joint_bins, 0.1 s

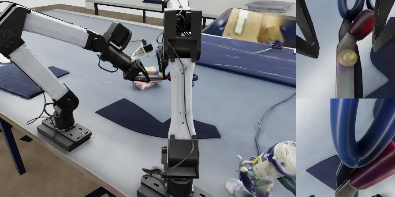R joints 35 127 129 -93 -11 78, 326 35 171, -13 15 -98, -70 -72 -2, 59. L joints -18 61 35 -17 18 23, 280 81 154, 57 -52 -64, -73 -68 -10, 26. Camera -377 -412 535, 70 52 -50, 59 -80 0

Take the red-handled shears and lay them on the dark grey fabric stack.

126 123 131 128 128 126 162 128 128 128 129 128 128 0
